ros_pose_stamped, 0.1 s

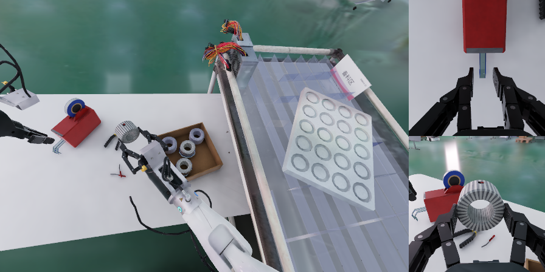R 426 124 195, 78 61 -13, 61 -79 -1, 62. L 463 412 105, 22 -14 -97, -53 -85 0, 26. Camera 147 -4 717, 46 -18 -87, -9 -98 15
right_pose: {position: {x: 0.4261, y: 0.1245, z: 0.1954}, orientation: {x: -0.713, y: -0.241, z: -0.622, w: 0.215}}
right_gripper: {position: 0.0617}
left_pose: {position: {x: 0.4627, y: 0.4124, z: 0.1046}, orientation: {x: 0.953, y: -0.272, z: 0.125, w: 0.038}}
left_gripper: {position: 0.0264}

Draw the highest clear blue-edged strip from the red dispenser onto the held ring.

right_pose: {position: {x: 0.4261, y: 0.1244, z: 0.1952}, orientation: {x: -0.714, y: -0.241, z: -0.621, w: 0.215}}
right_gripper: {position: 0.0450}
left_pose: {position: {x: 0.4653, y: 0.4094, z: 0.0972}, orientation: {x: 0.953, y: -0.272, z: 0.127, w: 0.039}}
left_gripper: {position: 0.0260}
